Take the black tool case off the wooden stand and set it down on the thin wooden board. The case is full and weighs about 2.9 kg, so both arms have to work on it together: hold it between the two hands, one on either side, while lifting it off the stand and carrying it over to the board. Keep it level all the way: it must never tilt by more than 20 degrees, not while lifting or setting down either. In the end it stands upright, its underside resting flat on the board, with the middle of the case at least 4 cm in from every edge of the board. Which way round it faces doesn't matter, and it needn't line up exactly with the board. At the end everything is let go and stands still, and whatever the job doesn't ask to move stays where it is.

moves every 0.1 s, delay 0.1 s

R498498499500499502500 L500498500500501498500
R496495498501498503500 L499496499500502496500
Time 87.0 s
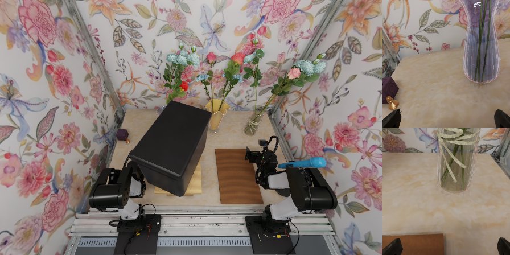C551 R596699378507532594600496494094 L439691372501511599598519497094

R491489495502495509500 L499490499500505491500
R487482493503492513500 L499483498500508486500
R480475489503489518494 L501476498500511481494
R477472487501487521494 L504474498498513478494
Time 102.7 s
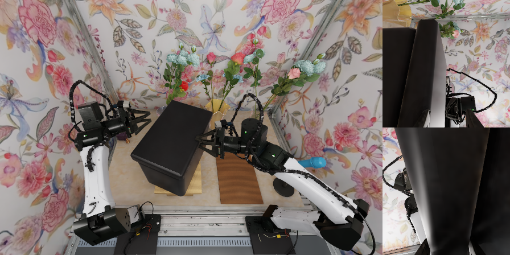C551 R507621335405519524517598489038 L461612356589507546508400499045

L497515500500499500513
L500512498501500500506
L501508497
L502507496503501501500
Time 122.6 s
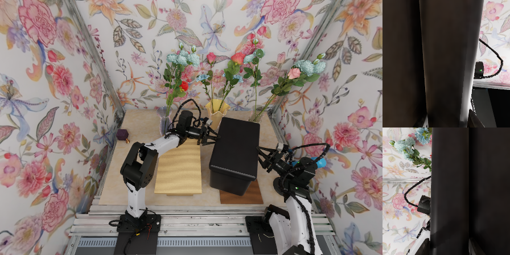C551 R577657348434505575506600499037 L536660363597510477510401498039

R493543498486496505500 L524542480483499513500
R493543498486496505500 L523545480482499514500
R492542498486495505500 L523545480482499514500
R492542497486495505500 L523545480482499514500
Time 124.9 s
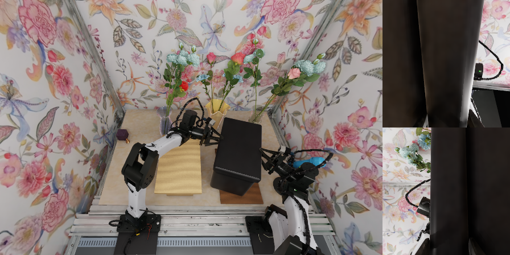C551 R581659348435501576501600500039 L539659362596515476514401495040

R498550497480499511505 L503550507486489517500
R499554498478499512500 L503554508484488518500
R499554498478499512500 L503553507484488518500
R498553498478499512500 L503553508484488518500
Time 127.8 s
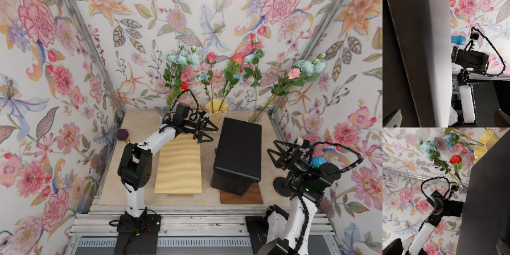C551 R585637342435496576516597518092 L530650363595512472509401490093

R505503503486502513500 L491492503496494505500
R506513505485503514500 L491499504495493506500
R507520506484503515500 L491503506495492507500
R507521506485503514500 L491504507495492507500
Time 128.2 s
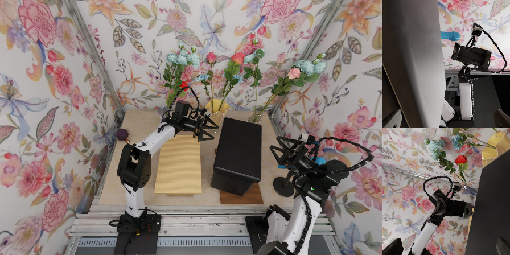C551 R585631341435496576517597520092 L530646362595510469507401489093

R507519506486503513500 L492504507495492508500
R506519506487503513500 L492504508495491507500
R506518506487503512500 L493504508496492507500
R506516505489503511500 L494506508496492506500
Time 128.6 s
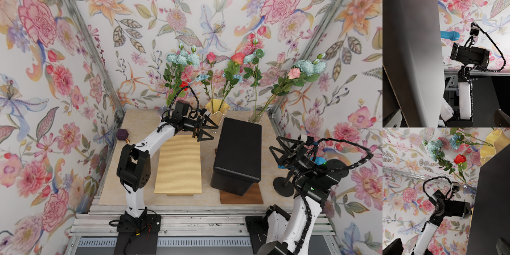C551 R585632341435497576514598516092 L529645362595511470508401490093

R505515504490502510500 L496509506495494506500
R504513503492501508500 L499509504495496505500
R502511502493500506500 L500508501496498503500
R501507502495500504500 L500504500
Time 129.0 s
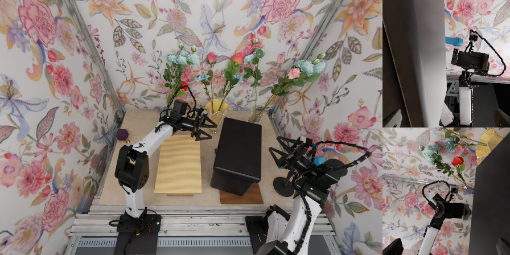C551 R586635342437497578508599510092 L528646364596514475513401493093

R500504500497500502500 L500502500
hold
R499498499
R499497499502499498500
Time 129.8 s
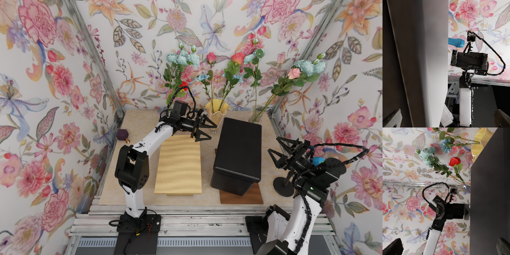C551 R587637343438499578504600505092 L528647364596515476514401495093

R499496499
R499497500
R499498500
hold
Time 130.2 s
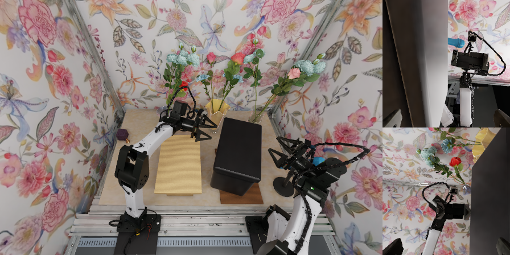C551 R587636343438499578505600506092 L528647364596515476514401494093

hold
hold
hold
hold
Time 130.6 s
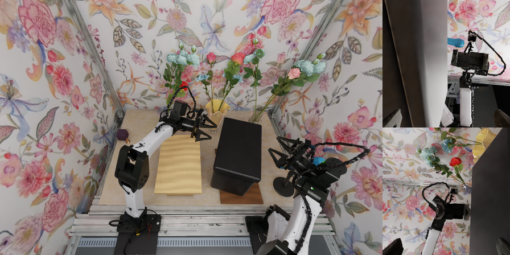C551 R587636343438499578506600506092 L528646364596515476514401494093

hold
hold
hold
hold
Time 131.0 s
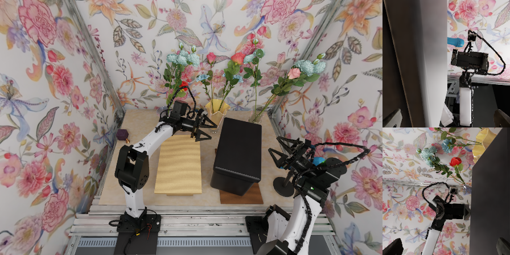C551 R587636343438499578506600506092 L528646364596514476513401494093

hold
hold
hold
hold
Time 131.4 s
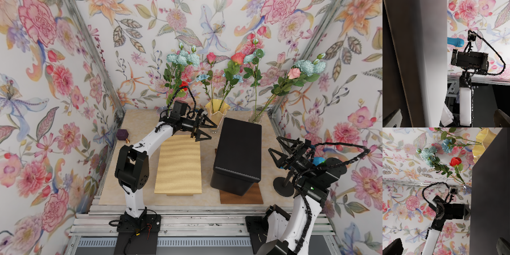C551 R587636343438499578506600506092 L528646364596514476513401494093

done
